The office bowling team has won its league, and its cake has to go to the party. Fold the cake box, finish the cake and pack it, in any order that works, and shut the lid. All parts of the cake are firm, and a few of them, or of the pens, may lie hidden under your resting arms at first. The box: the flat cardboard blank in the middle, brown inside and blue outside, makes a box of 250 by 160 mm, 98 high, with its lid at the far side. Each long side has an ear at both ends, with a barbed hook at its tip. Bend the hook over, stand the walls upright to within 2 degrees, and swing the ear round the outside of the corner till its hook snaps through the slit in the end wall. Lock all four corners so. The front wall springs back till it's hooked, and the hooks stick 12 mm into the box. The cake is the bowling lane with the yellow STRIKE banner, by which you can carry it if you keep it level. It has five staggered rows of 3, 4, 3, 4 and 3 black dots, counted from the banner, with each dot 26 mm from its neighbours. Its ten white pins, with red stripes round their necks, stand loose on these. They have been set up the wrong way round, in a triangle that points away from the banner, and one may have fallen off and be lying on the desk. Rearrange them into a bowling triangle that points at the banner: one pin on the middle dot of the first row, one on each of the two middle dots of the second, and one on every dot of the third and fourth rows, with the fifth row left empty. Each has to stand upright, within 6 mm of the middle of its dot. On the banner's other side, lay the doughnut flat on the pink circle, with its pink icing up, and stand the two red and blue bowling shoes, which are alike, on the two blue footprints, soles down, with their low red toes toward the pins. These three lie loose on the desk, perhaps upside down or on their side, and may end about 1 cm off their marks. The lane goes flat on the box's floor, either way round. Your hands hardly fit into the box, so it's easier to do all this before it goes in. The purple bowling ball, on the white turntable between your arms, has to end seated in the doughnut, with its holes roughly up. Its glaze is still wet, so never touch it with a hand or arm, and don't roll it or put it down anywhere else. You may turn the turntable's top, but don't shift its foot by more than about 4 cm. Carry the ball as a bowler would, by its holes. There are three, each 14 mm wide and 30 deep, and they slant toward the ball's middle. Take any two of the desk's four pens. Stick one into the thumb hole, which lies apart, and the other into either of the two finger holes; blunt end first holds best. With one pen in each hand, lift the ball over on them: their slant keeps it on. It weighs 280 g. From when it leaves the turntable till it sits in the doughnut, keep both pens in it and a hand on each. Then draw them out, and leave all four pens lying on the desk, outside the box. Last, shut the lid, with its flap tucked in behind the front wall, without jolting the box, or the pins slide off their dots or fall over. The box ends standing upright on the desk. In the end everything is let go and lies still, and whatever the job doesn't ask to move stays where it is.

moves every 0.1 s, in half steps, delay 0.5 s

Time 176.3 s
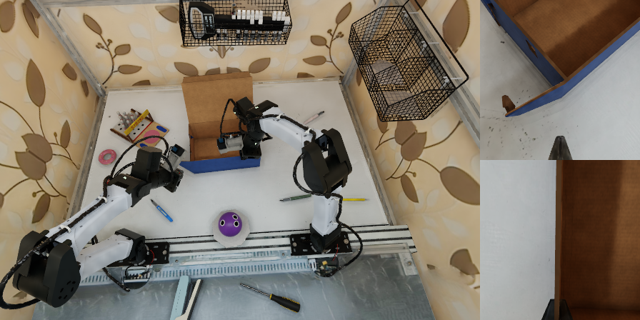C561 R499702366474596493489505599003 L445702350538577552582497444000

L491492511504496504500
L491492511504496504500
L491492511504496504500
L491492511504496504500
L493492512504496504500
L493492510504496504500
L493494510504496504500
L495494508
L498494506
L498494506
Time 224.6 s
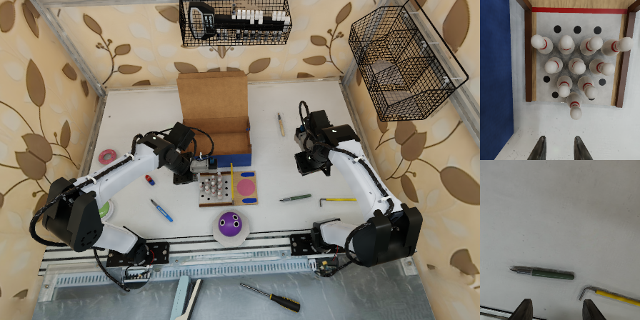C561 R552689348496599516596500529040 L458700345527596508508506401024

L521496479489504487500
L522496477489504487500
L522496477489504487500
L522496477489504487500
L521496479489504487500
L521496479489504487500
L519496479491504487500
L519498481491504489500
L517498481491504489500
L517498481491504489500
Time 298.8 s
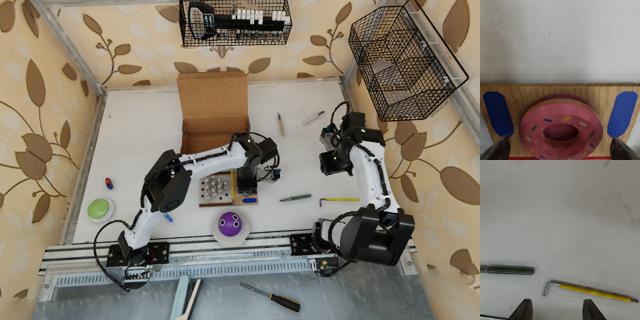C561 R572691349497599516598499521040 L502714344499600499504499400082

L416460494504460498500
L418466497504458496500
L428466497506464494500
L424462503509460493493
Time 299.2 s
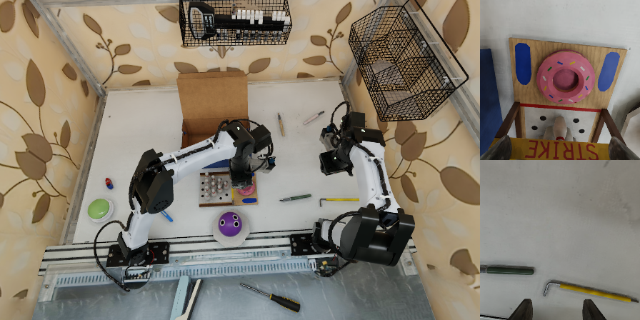C561 R572691349497599516598499521040 L494700344500600499517499402078

L422462505511458491493
L430466501509464493500
L426466501509462493500
L424470501509460493500
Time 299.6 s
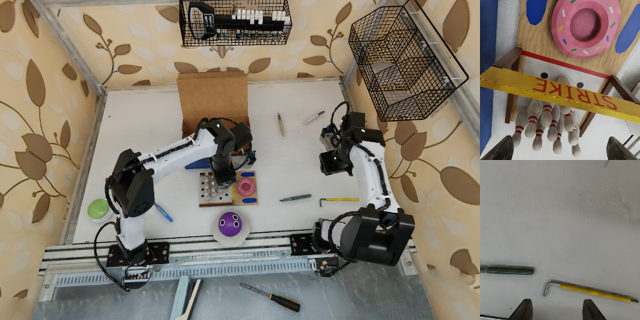C561 R572691349497599516598499521040 L479699343496600496537498407076

L430472497508464495500
L424472499508462495494
L424472499510460497494
L430476495508464497500
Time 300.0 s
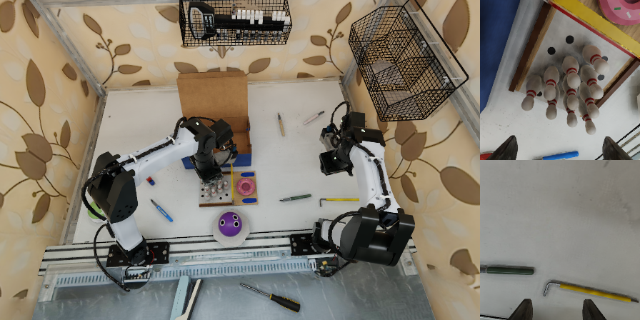C561 R572691349497599516598499521040 L468698344497600496554498416070

L424474497508462497500
L418476499508460497500
L428478495508466499500
L424478495508464499493
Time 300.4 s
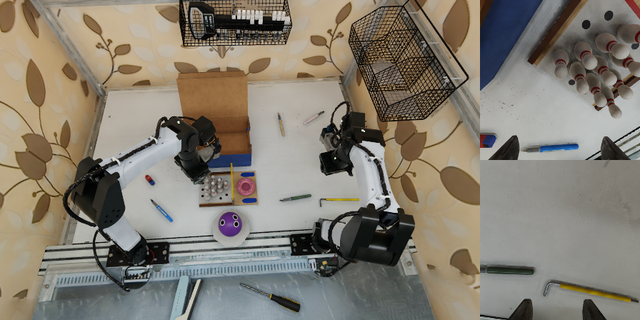C561 R572691349497599516598499521040 L456697344498600496569498427066

L420480495508462499493
L428480493508466499500
L422480493508464501500
L422480493508462501500
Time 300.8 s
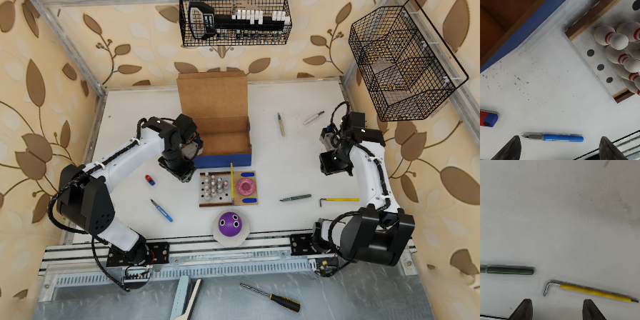C561 R572691349497599516598499521040 L444697345499600496582499443064

L431482489506468500500
L422482491506464500494
L421482489506464500494
L431484485506468500500
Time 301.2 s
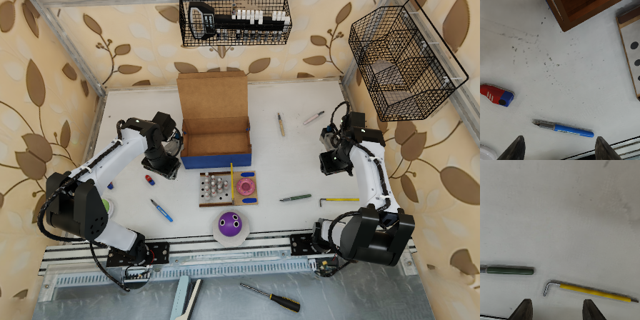C561 R572691349497599516598499521040 L432696346500600497591499459058

L427484485506466502500
L425486487506466502500
L435486488506470502500
L429490489506466502493
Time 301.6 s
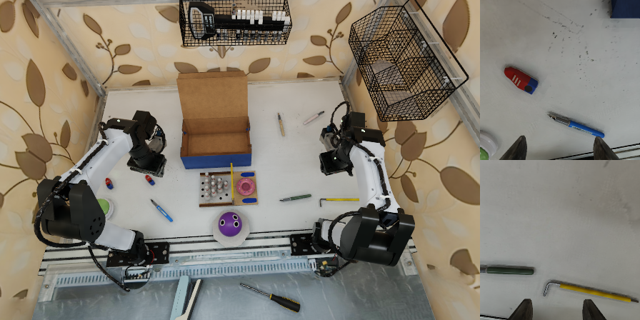C561 R572691349497599516598499521040 L421696347500600497597499477054

L426496491506464502493
L436496492506470502500
L430504493504466502500
L430508495504464502500
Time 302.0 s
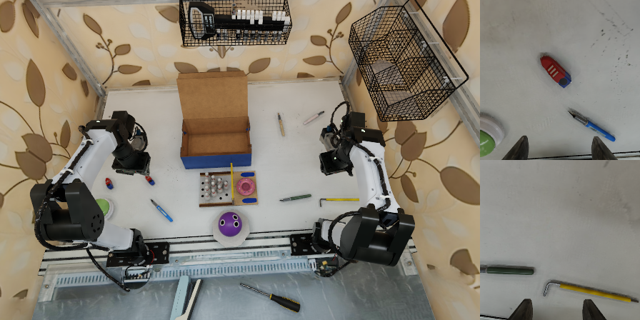C561 R572691349497599516598499521040 L409696346501600497600499497052

L440508498504468502500
L432510500506464504493
L428510501506464504493
L436508502506468504500
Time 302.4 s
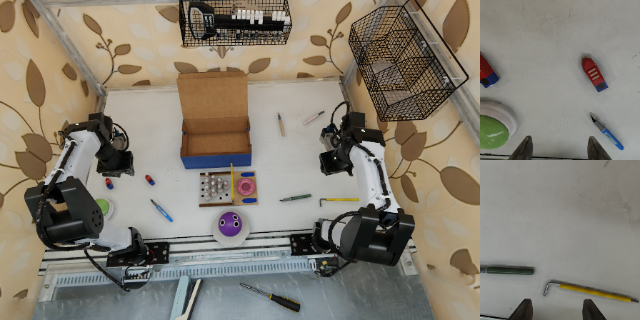C561 R572691349497599516598499521040 L397697346501600498599499515046

L436510504506468506500
L443508508508472507500
L443506510508472507500
L449500509507476509500
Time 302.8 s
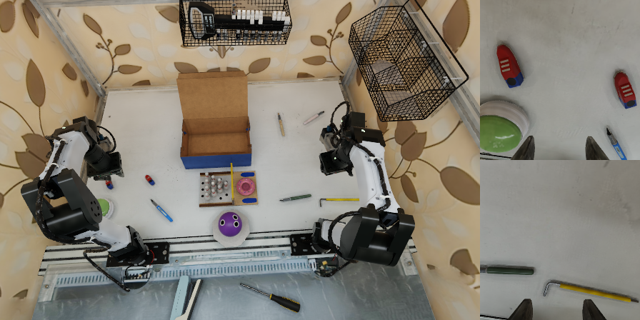C561 R572691349497599516598499521040 L387700345502600497595499532041

L465500510509484509500
L479498511509490509500
L485502509507494509500
L490508501504494506500
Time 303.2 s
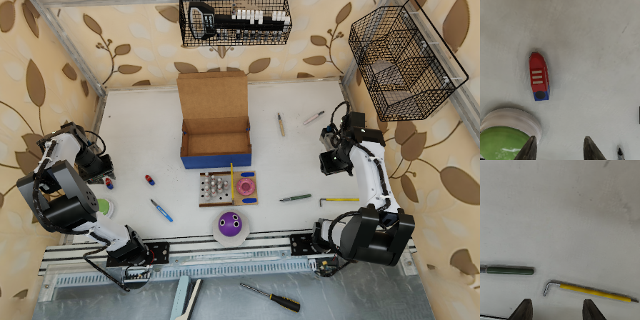C561 R572691349497599516598499521040 L378706345503600496588499547039

L494510496502496504500
L497510492
L497510492
L495508492502496504500
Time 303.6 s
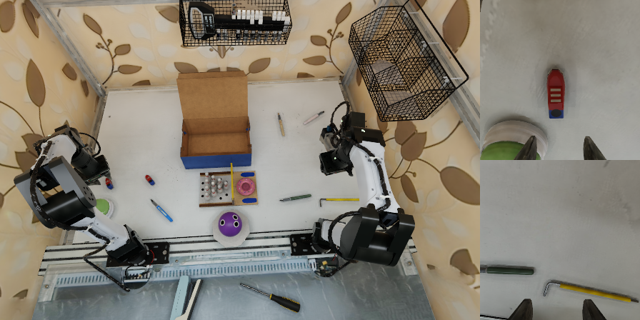C561 R572691349497599516598499521040 L373708346502600498585499553039

L494502494502496504500
L494496494502496504500
L496492494502496504500
L497490492
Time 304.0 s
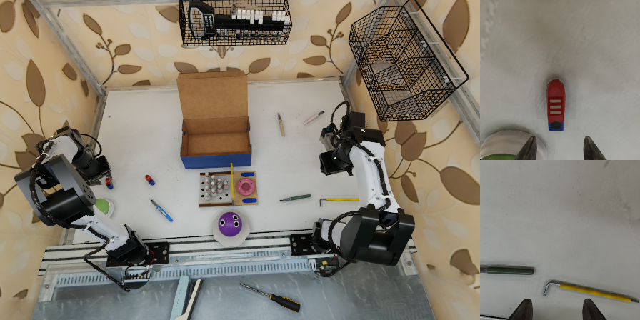C561 R572691349497599516598499521040 L373711347502600499584499554039

L499492490
L499492490
L499492490
L499490490
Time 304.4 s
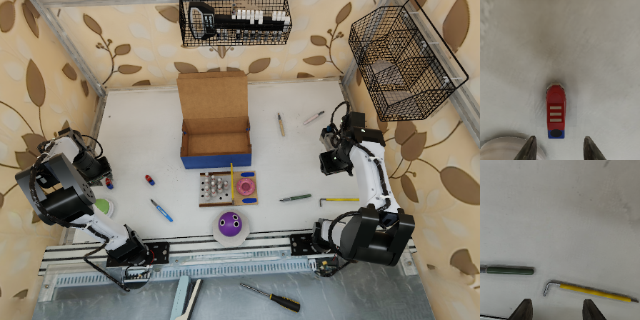C561 R572691349497599516598499521040 L373713347501600499584499554039

L499490490
L497490492
L497488492
L497488492
L497488492
L499502492
L499512490502500504500
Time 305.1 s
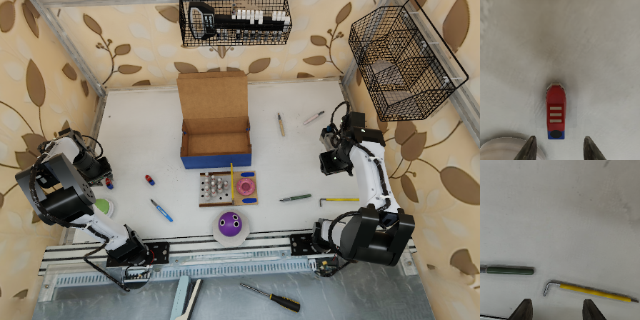C561 R572691349497599516598499521040 L373713347501600499584499554039

L499514492
L494514498
L492510503504502504500
L492512503
L494514502
L496518498
L496518498
